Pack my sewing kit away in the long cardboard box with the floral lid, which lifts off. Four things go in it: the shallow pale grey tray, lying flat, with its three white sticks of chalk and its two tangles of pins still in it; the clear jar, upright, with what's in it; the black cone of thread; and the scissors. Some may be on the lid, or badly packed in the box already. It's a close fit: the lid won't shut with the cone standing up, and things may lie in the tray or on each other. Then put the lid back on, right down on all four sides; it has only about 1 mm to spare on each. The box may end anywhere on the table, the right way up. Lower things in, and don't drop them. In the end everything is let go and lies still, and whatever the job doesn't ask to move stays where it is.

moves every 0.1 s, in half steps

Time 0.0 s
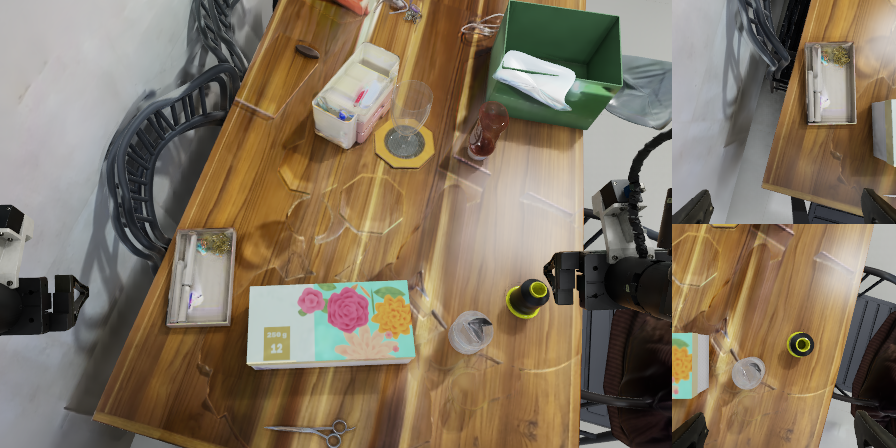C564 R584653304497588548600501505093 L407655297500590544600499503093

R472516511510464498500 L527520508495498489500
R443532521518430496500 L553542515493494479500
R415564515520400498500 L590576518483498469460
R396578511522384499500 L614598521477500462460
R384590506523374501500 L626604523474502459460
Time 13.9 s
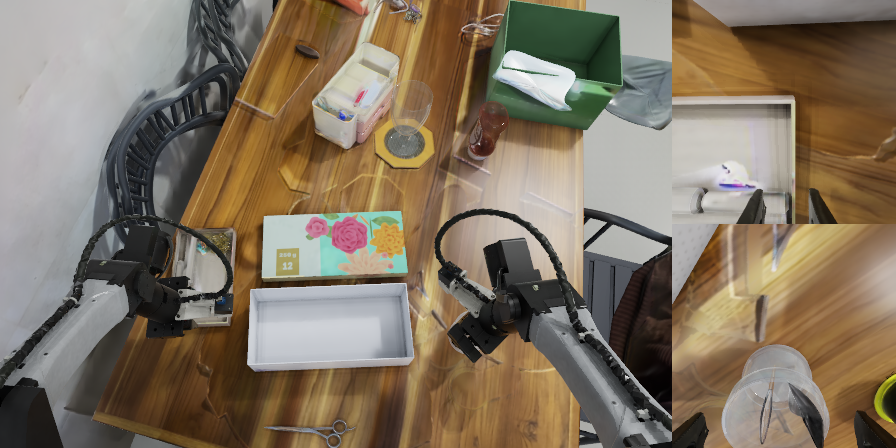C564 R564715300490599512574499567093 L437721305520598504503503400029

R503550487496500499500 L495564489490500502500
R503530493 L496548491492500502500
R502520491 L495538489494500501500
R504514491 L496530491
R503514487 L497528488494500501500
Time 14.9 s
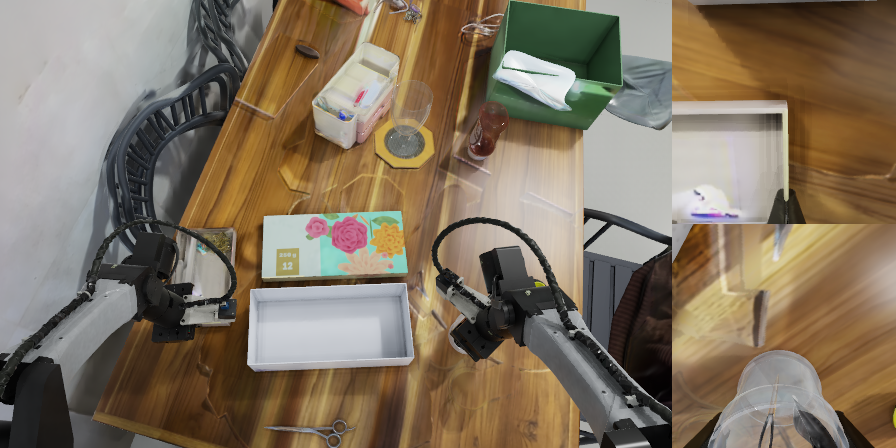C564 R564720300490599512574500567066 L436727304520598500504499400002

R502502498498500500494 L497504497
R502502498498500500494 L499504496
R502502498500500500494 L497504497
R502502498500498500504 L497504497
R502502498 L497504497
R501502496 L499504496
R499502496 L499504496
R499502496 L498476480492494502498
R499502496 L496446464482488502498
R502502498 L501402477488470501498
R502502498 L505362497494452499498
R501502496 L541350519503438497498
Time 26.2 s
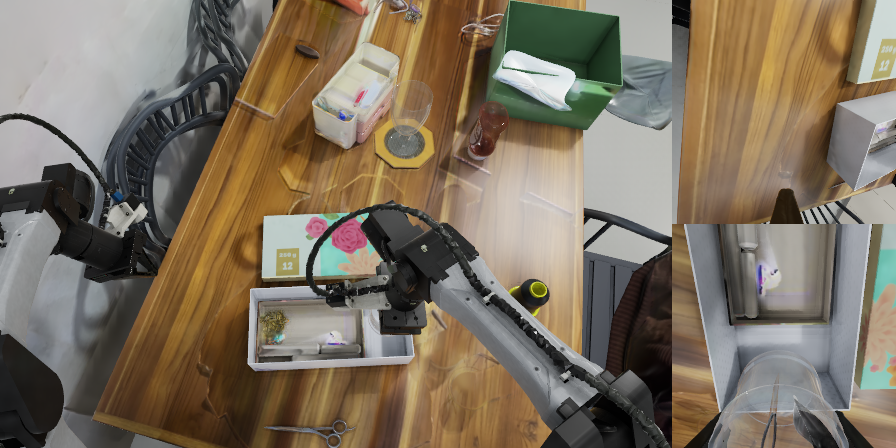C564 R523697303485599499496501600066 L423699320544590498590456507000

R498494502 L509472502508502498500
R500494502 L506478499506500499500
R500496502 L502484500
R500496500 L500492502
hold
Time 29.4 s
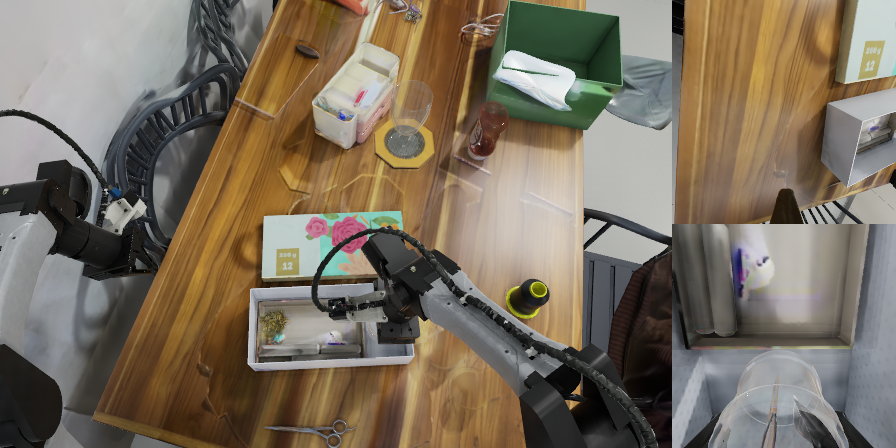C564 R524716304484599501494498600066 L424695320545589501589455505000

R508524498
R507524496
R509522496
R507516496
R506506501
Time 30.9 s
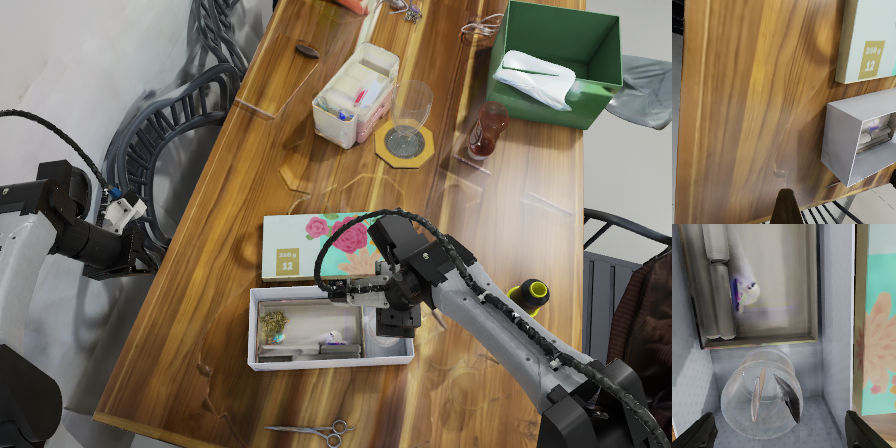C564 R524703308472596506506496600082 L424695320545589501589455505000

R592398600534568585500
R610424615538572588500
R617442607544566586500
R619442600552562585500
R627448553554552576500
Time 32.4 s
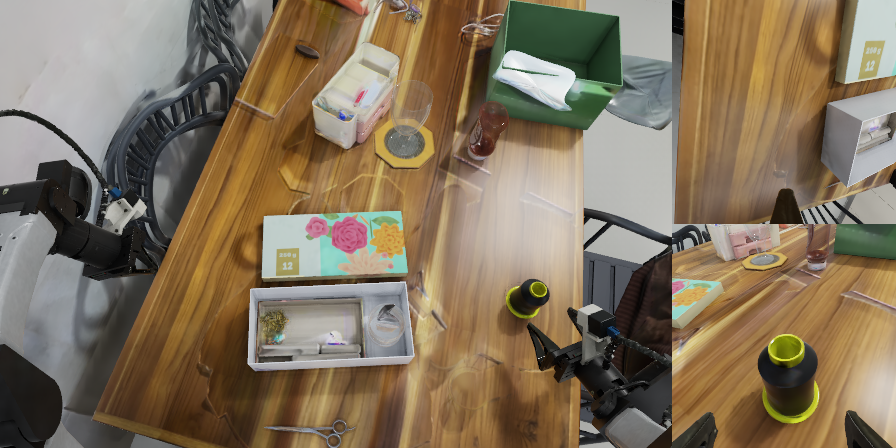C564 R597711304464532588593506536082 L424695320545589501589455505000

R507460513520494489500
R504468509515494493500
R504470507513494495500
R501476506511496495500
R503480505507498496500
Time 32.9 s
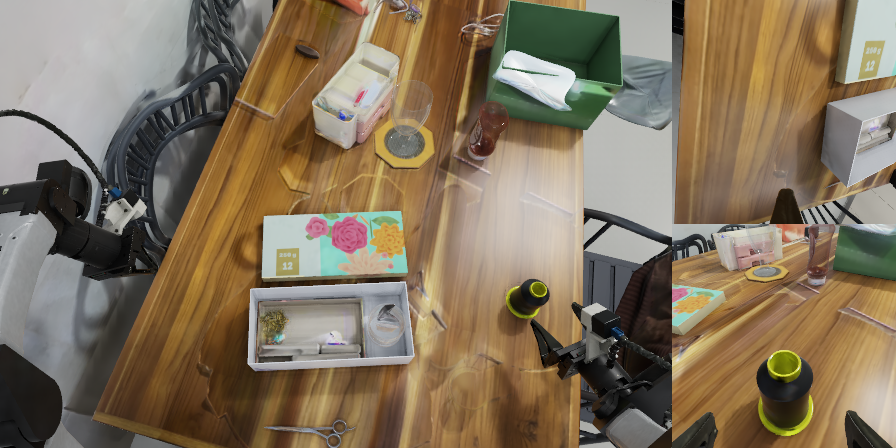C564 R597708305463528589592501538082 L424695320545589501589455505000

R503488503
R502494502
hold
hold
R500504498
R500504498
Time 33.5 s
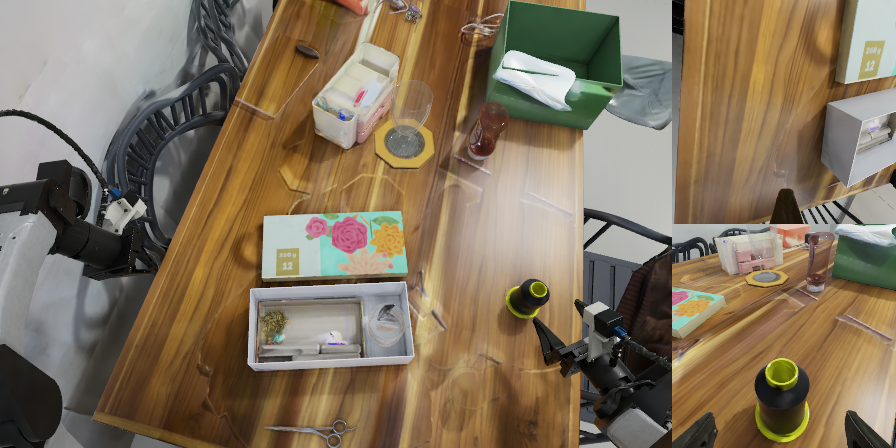C564 R598706306463526589592499539082 L424695320545589501589455505000

hold
hold
hold
hold
R504508528506504492500
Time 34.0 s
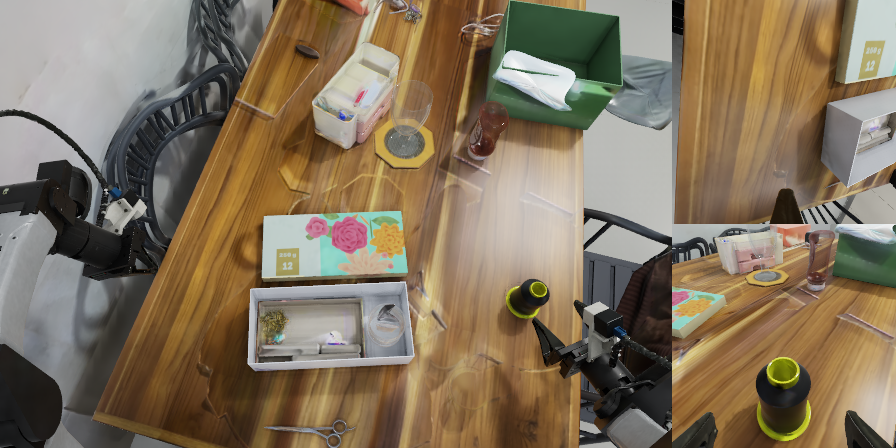C564 R598706306463526589592500538082 L424695320545589501589455505000

R508516555513508487500
R494544565508506492500
R481562560502506498500
R482552545502504498500
R485540534502504498500
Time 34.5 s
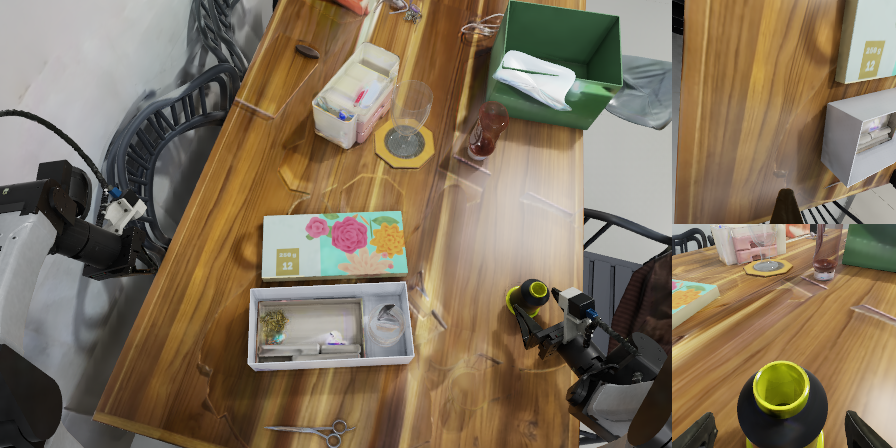C564 R593718315461527588591502540082 L424695320545589501589455505000

R497518523503506495500
R502504516505506495500
R505496511505504495500
R504500507503504495500
R501506506
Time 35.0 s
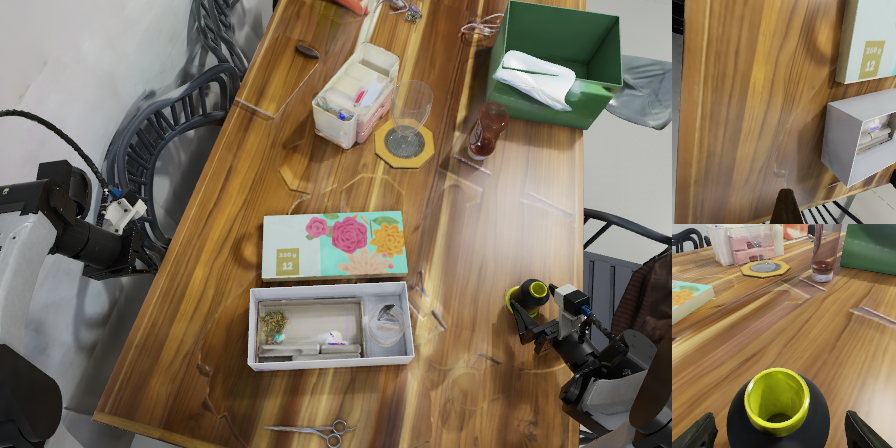C564 R593718317462526589592500539082 L424695320545589501589455505000

R501506504
R498508502500502498460
R500506500500502498460
R500504498498500500476
R500504498498500500489
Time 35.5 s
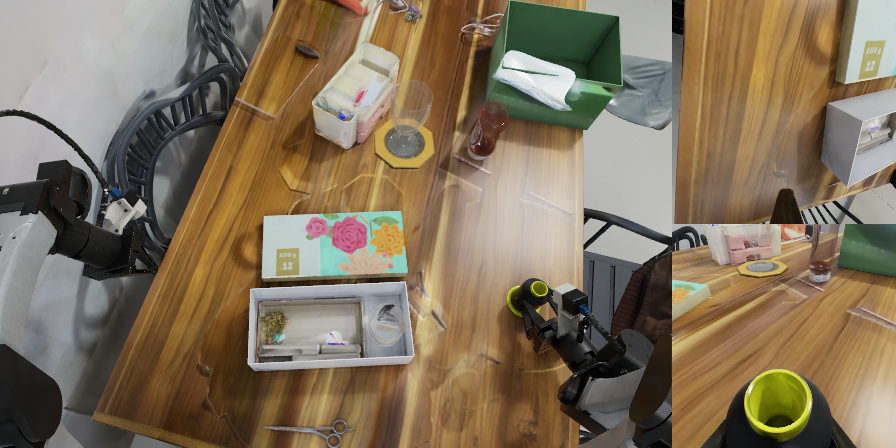C564 R594719317463526589592499538052 L424695320545589501589455505000

R500504498498500500489
R500504498498500500489
R500504498
R498504498
R498504498
R500504498
R500504498
R498504498
R500504498
R500504498
R500504498
R500504498
R500504498
R498504498
R498504498
R500504498
R500504498
R500504498
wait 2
R491498496482504504490
R484494491467508509490
R439474510462496503490
R401460533464484494490
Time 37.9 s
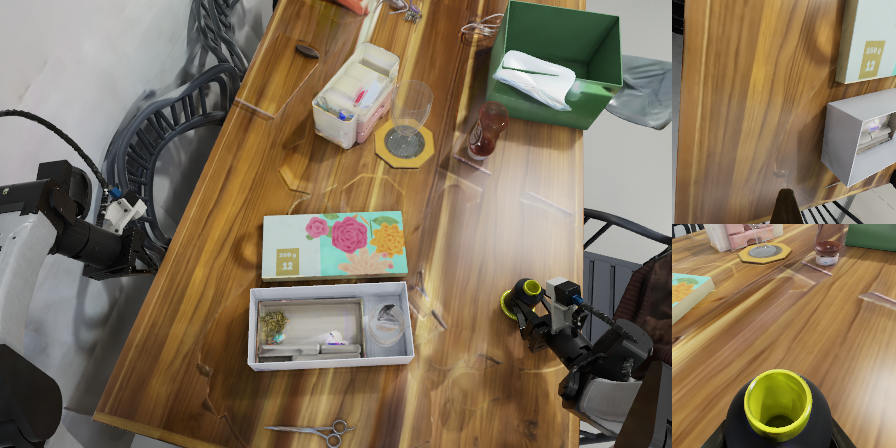C564 R587717317462539584592506539052 L424695320545589501589455505000

R371442556470472484490
R369430565473470480490
R372432558472470476490
R373438547469470472490
R371436521467462462490
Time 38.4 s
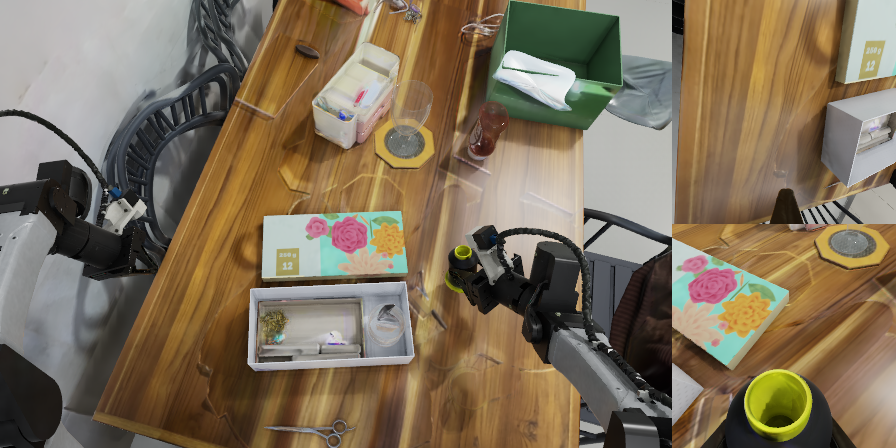C564 R556706329449561561578503563052 L424695320545589501589455505000

R371434503465456455490
R375438465464446442490
R381440435463440437490
R393446397462434431490
R403450379458432425490
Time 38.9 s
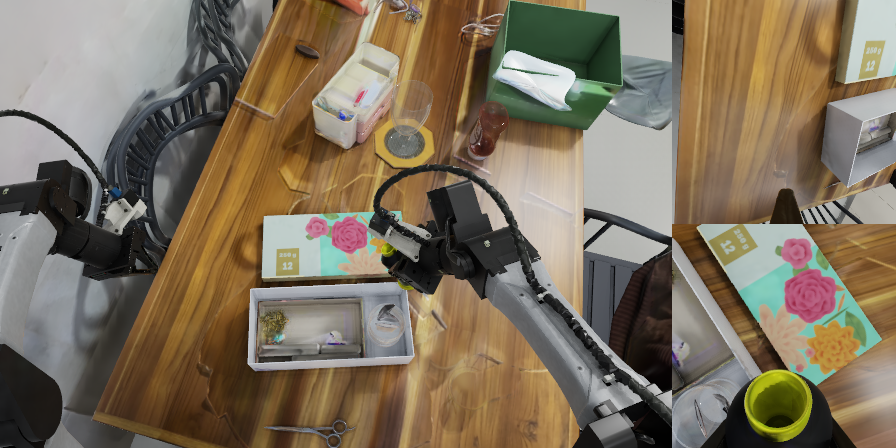C564 R526693322460588524544496590052 L424695320545589501589455505000

R394448387470432429490
R382444406477432435490
R387472437491442453490
R399502461498454466490
R458546469494472473490
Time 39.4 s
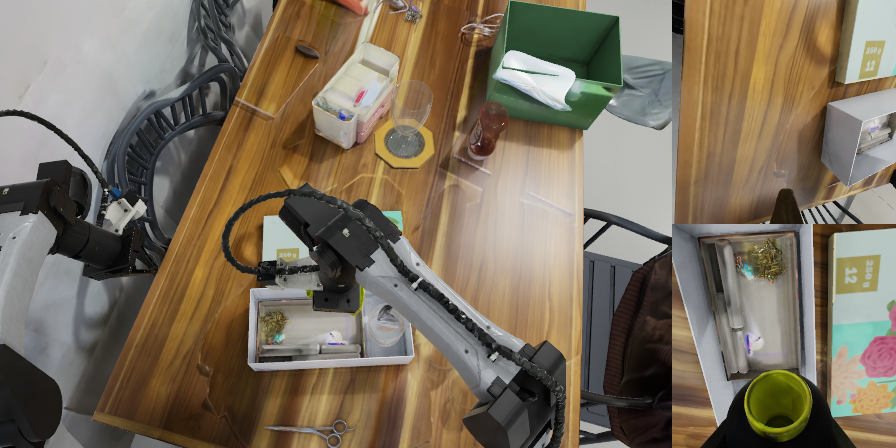C564 R498689307488599502499497600052 L424695320545589501589455505000

R493566477493486479490
R510544490495496489490
R503516503
R487492517508502508490
R486488518509504510490
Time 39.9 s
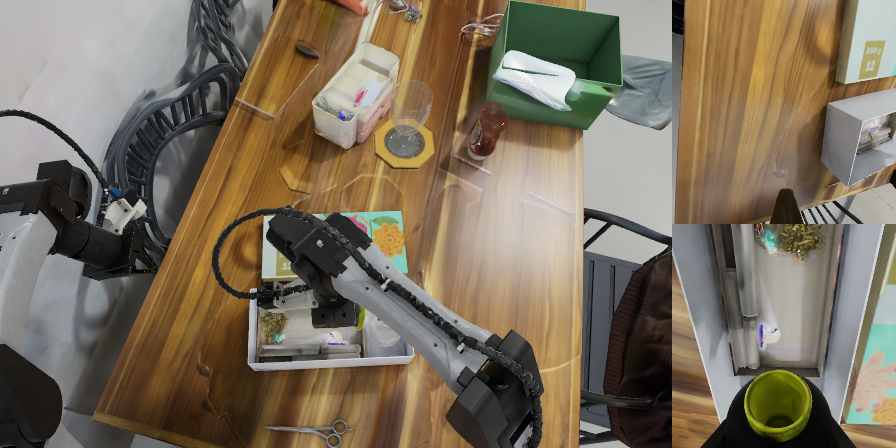C564 R501698303500600497494503600052 L424695320545589501589455505000

R485488516507504511490
R485488516507504511490
R486488511505504511490
R488488509504502509490
R491488504502502508490
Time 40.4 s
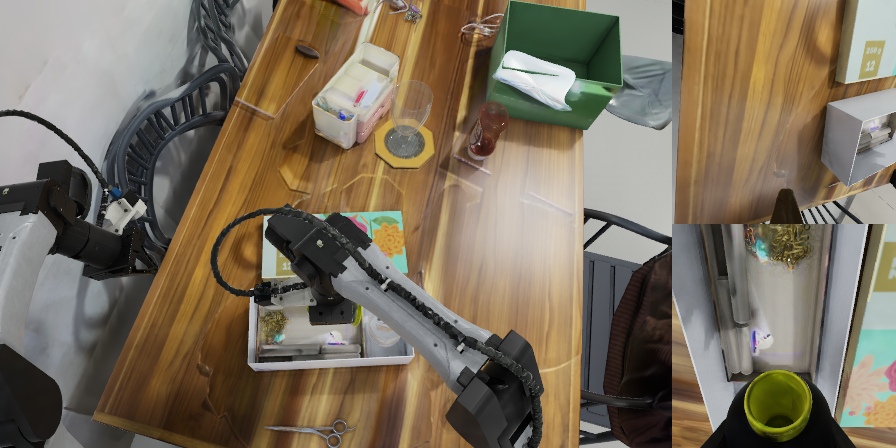C564 R499698305498600499493501600051 L424695320545589501589455505000

R494490501501502506490
R496490499
R498490498
R500490498
R500490500
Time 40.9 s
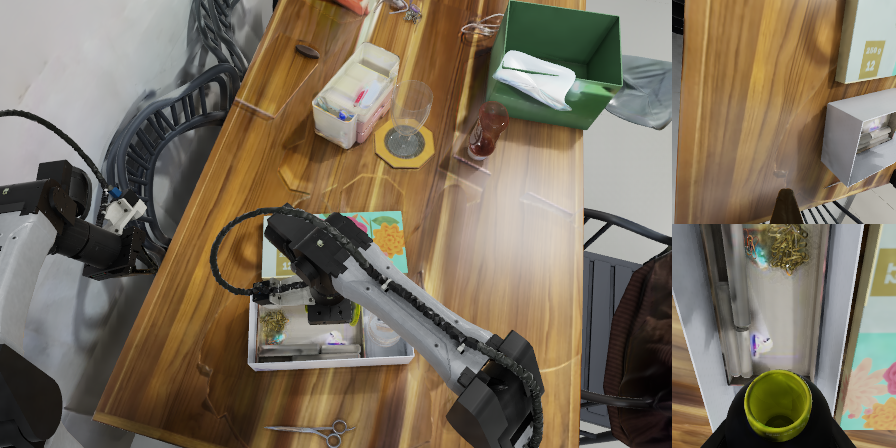C564 R499697305496600499494500600051 L424695320545589501589455505000

R502492500
R502496500
hold
hold
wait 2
R505526503503502485490
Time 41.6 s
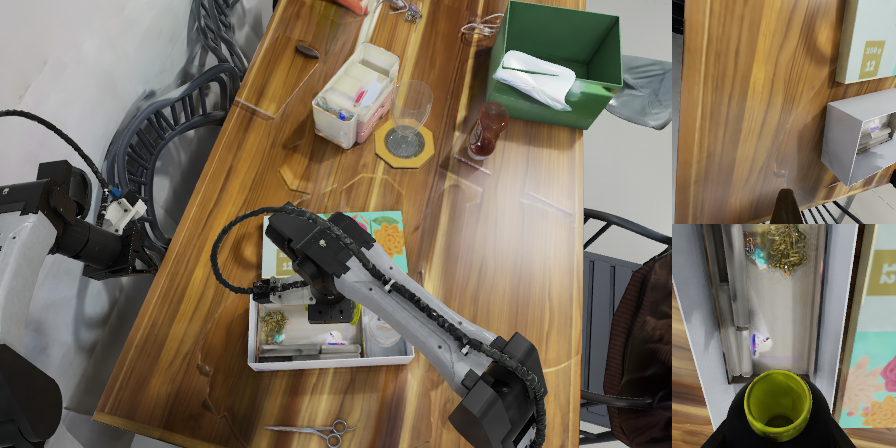C564 R499696305495600500495500600051 L424695320545589501589455505000

R510552506504502472490
R510576508504502464490
R507598505503500458490
R502602502501500461490
R502592502501498467490
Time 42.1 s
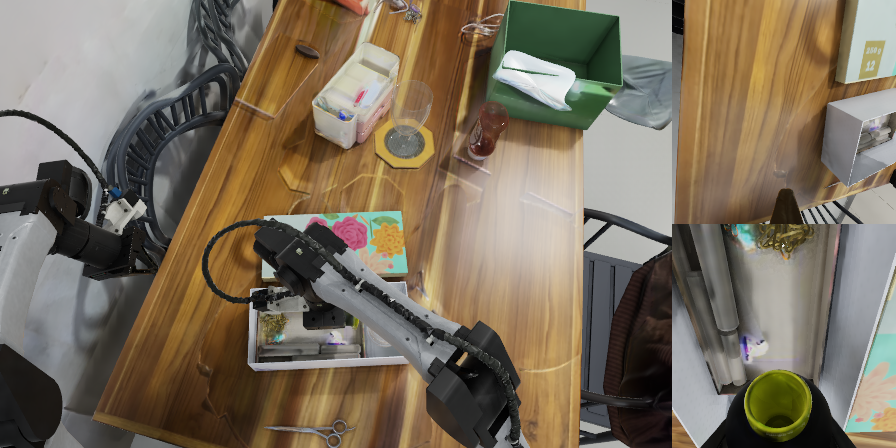C564 R499708305511599500496500600051 L424695320545589501589455505000

R499580504502498473490
R497574507503498477490
R497568505502498481490
R502562500501496485490
R504546499501496487490
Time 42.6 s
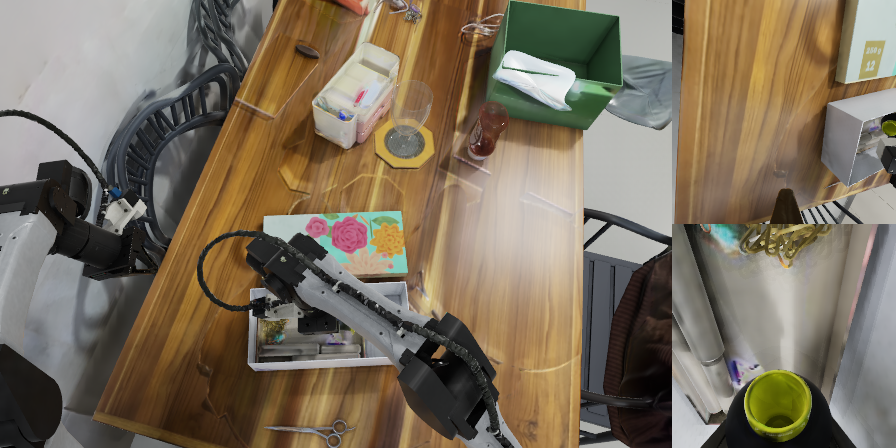C564 R498716306518598500497500600051 L424695320545589501589455505000

R505538497501496487490
R507534494499496488490
R509534494499496488490
R510532491497496486490
R510532491497496486490
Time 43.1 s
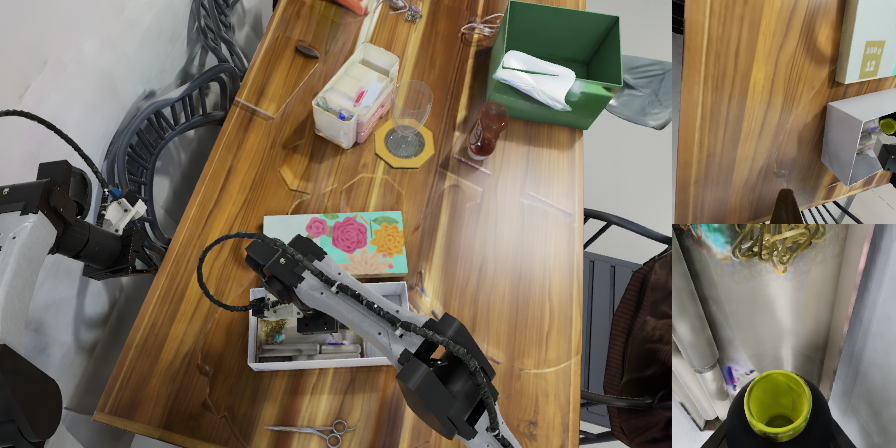C564 R498718306518598501496499600051 L424695320545589501589455505000

R510528491497496488490
R509520494498498490490
R507508496
R504504501
R504504499
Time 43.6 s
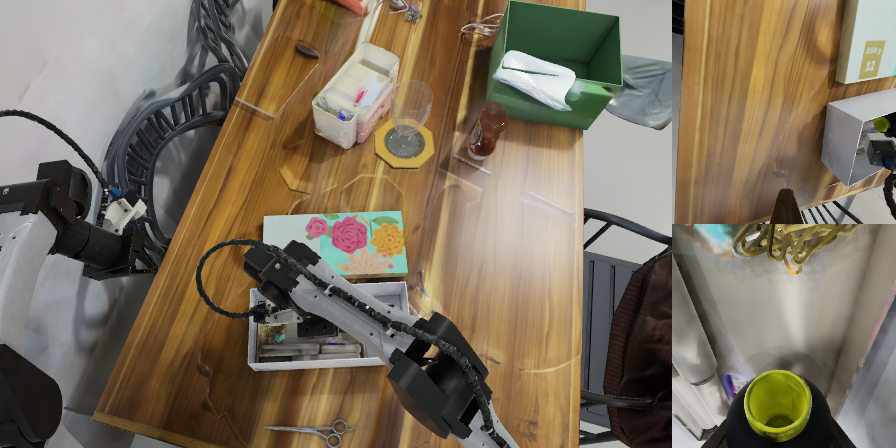C564 R499720305522598501495500600051 L424695320545589501589455505000

R504502499
hold
hold
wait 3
R495502497497500503514
R491502496495498507512
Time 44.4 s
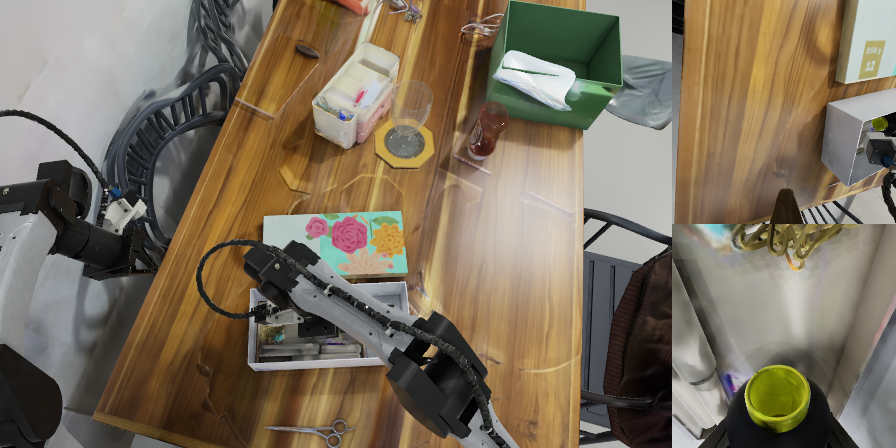C564 R499721305524597501495500600058 L424695320545589501589455505000

R483476498495498522509
R473446498496496536500
R477406499499504551500
R483364506507512566500
R473354469510516563500
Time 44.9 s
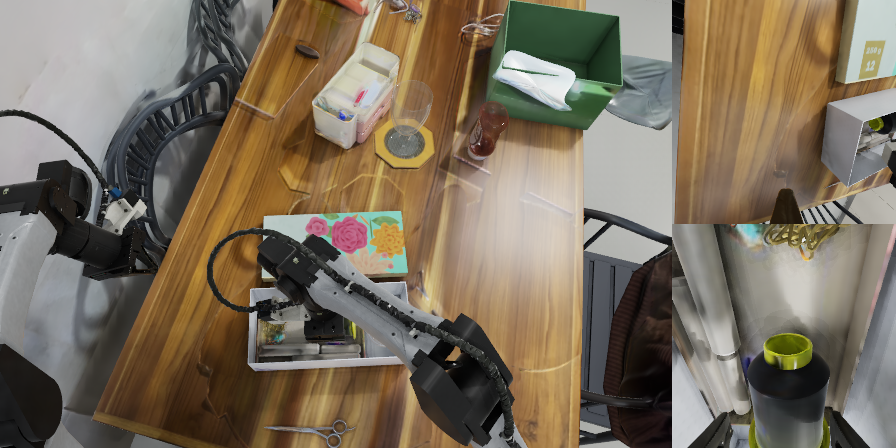C564 R500713303508600496499504600063 L424695320545589501589455505000

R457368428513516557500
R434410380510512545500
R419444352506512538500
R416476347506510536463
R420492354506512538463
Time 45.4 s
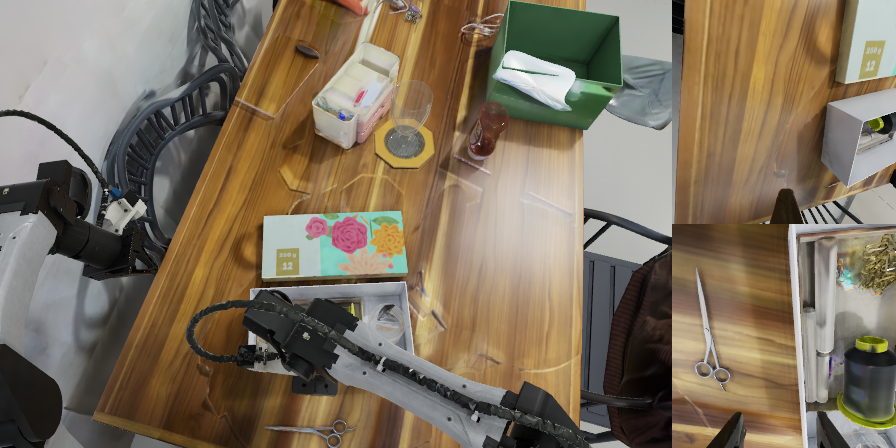C564 R493703277492600500502500600037 L424695320545589501589455505000

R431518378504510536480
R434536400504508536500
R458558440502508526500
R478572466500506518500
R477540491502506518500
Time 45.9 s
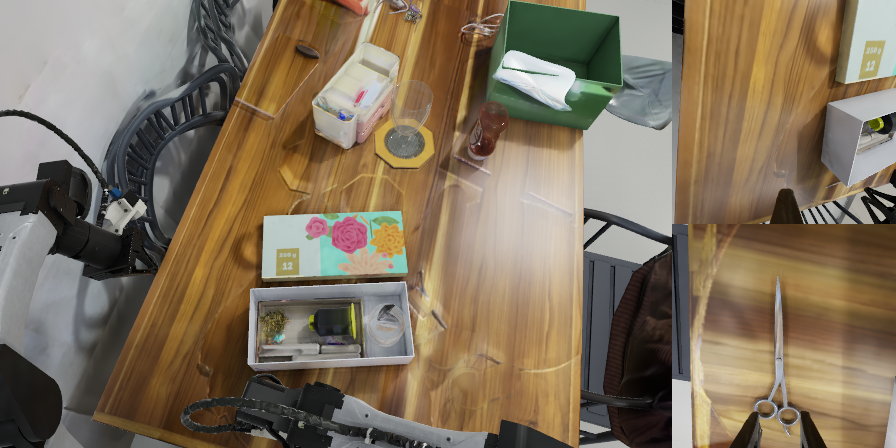C564 R492718258490600499504501600027 L424695320545589501589455505000

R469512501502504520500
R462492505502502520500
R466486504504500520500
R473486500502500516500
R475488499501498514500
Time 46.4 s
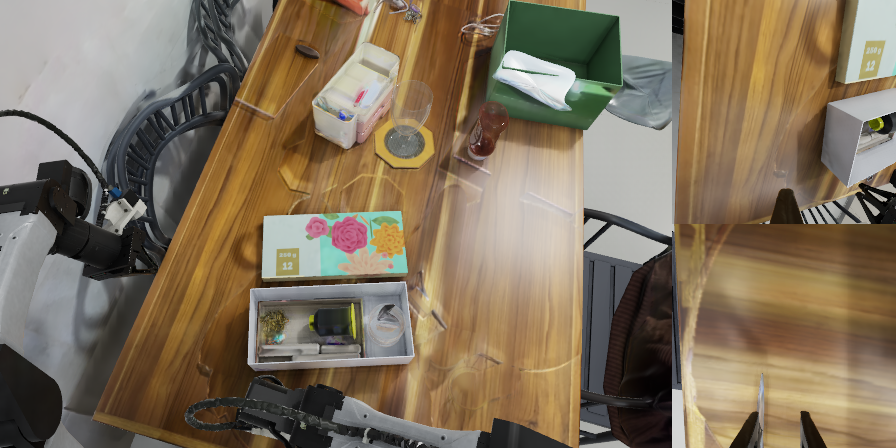C564 R490720259486599500506501600027 L424695320545589501589455505000

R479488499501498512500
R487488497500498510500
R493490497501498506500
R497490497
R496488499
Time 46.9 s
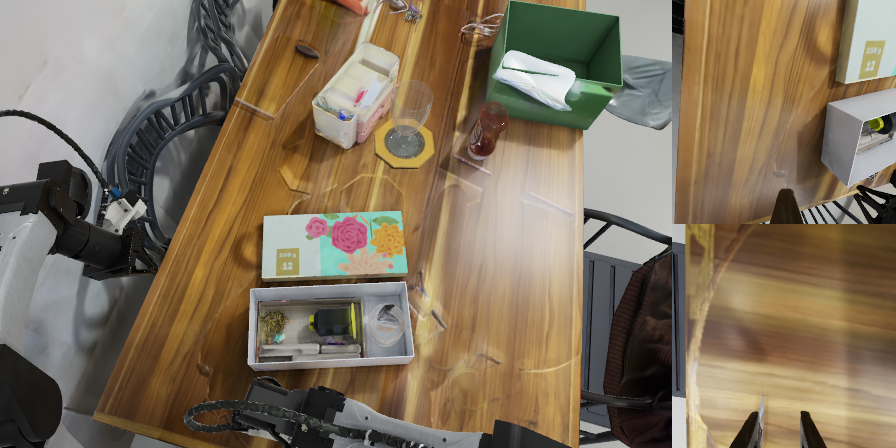C564 R488719259483599501505500600027 L424695320545589501589455505000

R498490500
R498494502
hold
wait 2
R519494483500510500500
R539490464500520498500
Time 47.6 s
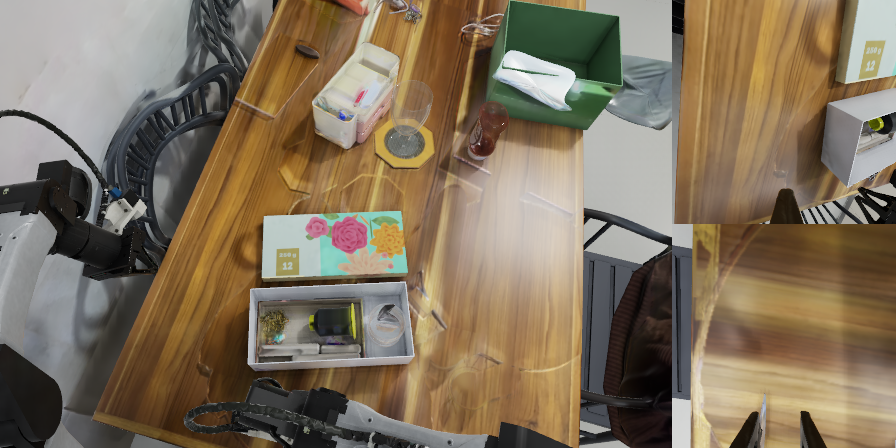C564 R489718257481598501507501600027 L424695320545589501589455505000

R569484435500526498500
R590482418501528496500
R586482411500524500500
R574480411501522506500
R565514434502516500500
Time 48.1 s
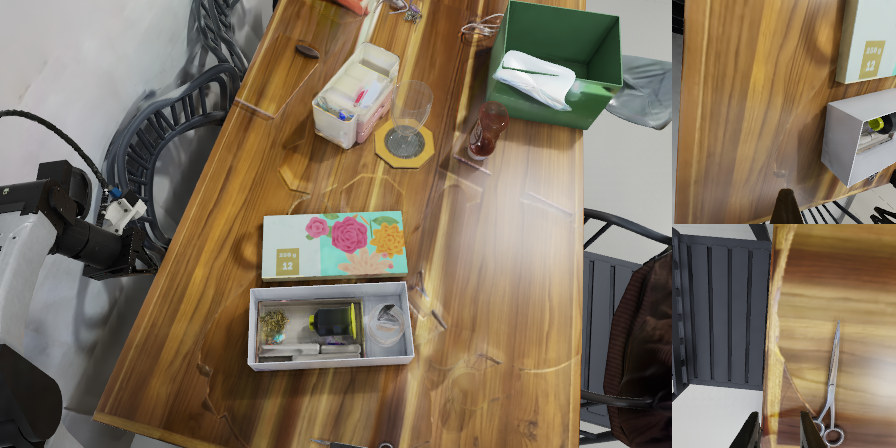C564 R503712238478597499513504599027 L424695320545589501589455505000

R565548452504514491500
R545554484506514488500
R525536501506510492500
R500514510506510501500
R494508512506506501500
